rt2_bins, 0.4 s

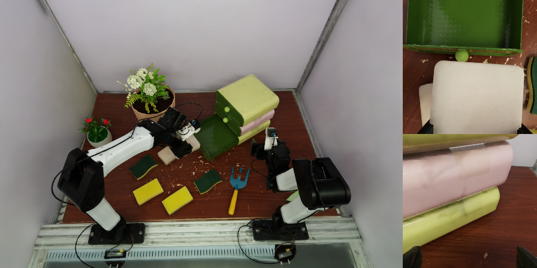R 356 -296 93, 94 0 -34, 1 -100 4, 89. L 310 53 138, 30 -34 -89, -82 -57 -6, 61. Camera -157 -12 920, 56 -1 -83, -2 -100 -1

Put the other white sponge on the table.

0 128 128 128 128 128 128 0 98 146 110 128 128 130 111
